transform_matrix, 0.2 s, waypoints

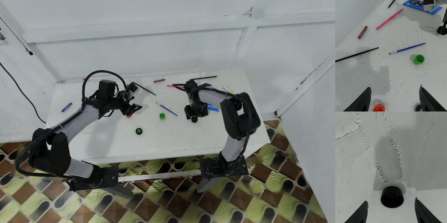R 276 -202 33, 2 1 -100, 15 -99 0, 63. L 326 94 148, 37 -65 -66, -86 -51 2, 64. Camera -180 -37 959, 48 -2 -88, -8 -100 -2
right matrix: 0.989 0.149 0.021 0.276 0.149 -0.989 0.007 -0.202 0.021 -0.004 -1.000 0.033; gripper: 0.063
left matrix: 0.344 -0.862 0.373 0.326 -0.561 -0.507 -0.655 0.094 0.753 0.016 -0.658 0.148; gripper: 0.064

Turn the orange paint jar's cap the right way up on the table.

right matrix: 0.987 0.158 -0.014 0.273 0.158 -0.988 -0.003 -0.203 -0.014 0.001 -1.000 0.017; gripper: 0.064
